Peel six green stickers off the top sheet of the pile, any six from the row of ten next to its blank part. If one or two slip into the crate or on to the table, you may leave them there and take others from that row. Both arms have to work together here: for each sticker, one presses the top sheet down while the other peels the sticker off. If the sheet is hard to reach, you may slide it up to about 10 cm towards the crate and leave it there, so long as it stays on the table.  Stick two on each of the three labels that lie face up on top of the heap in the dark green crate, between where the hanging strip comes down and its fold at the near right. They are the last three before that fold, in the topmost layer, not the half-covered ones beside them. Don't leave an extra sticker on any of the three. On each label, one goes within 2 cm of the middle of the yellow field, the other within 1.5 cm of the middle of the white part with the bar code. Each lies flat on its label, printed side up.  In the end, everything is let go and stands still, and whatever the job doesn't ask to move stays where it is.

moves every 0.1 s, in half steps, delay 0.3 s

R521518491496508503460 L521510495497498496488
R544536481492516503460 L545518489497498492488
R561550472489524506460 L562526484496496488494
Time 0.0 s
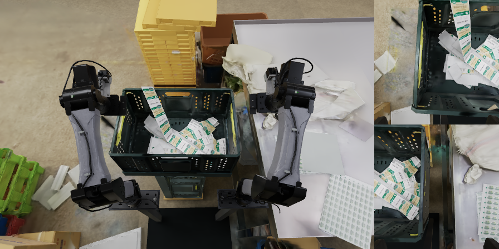C562 R571662357502588548600498500092 L432663356498588548600501503092

R562550468489522506475 L564520480498492486500
R558544469493520505485 L560512481502488486500
R537528478497512505500 L541504488504488489500
R535528478499510504500 L539508490502488490500
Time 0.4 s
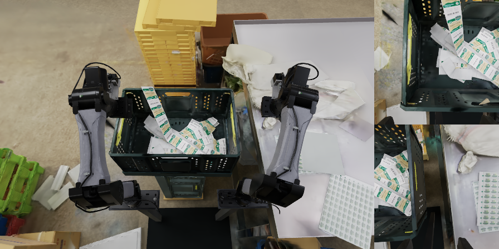C562 R580670353506591540599500486032 L441668355504590543600496500081

R541532477497512505500 L543510489502488490500
R554544471493518507500 L555514488500490488500
R537532480495512507500 L541508490502490490500
R538536482495512507500 L537506490502488490500
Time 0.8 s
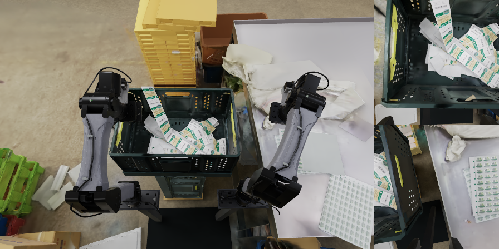C562 R589677349508593535597501475029 L449671352507591541600491502081

R544546481493514507500 L541510490502486488500
R557558473489518510500 L554514486502488486500
R542546481491512507500 L541508490502490490500
R542544483491512507500 L539506492502488490500
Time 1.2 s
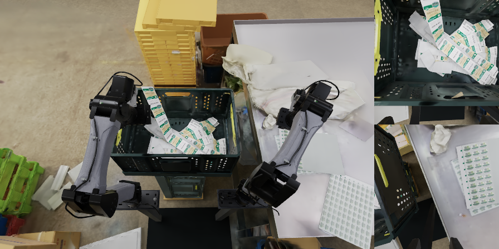C562 R597682345510595530593502464029 L458674350511591539599486503081

R546546481491514505500 L543508493502488488500
R558556471487520508500 L555516488500488486500
R545548475489516508500 L539510492502488488500
R547546475487514506500 L540508494502488488500
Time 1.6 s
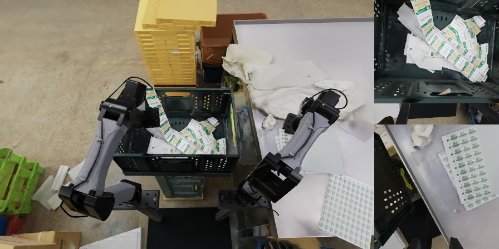C562 R605689341510596525589503454029 L466678348515592537598481505081

R550548472487516506500 L545508493504488487500
R560558467485522506500 L559514489502490486500
R546548471487516506500 L543510491502488488500
R544548471487516506500 L546508495502486486500
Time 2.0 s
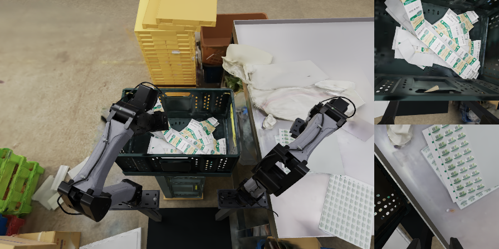C562 R614696338508598520583504445029 L474681346519592535597477507081

R546552471487518506500 L554512496502486484500
R555562465483524507500 L569518489499488482500
R540548472487518506500 L550514496500488486500
R536550474488516504500 L555514500500488486500
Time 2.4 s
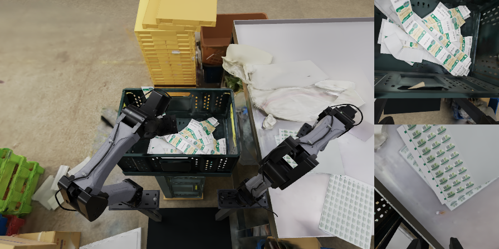C562 R622704335507599514578503437029 L483685343524591534595471509081

R537552476490516503500 L565520500498488486500
R542568473489518506500 L582528493498490484500
R529558475489516508500 L561522499498490486500
R517562479491510505500 L559516501500488486500
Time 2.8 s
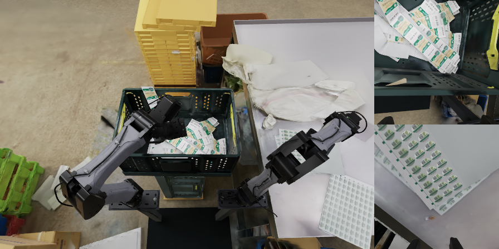C562 R630711332507599509572501430029 L492687341530590533593465512081

R510564484492508503500 L567514502500490484500
R510578484493506505500 L585522497497492482500
R506566485493506505500 L565520500498492486500
R506556487495506505500 L565516502498492486500
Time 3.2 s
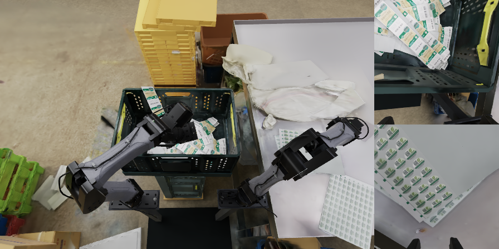C562 R635719330507600506568500427029 L501691339534589531591460514081

R505546491 L573512501500492484500
R502550490 L588518496499494482500
R496544486495502505500 L569512500500494484500
R494530487495502505500 L569510503500492484500
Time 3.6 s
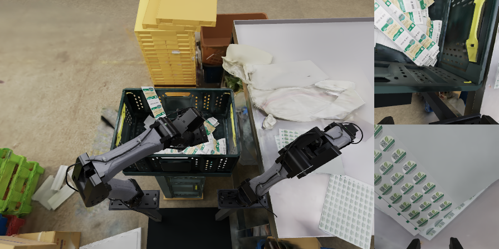C562 R636729330506600505567499426029 L513695337540587529588455516081

R494518487495502505500 L575510503500492484500
R494514487495502505500 L591516498499496482500
R490514485495502507500 L573506503502496484500
R487514484493502507500 L576494507503496481500
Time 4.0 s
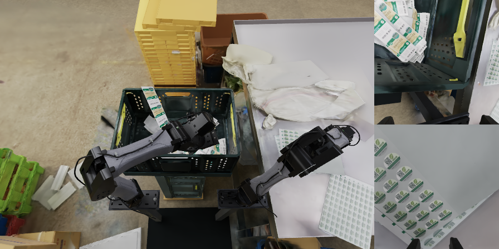C562 R637733330507600505567499426029 L523698335544585528585450517081

R488512486493502507500 L586490507503496479500
R490510489495502505500 L602494505501498478500
R493504493 L584488505503496479500
R493502495 L584482507503496477500
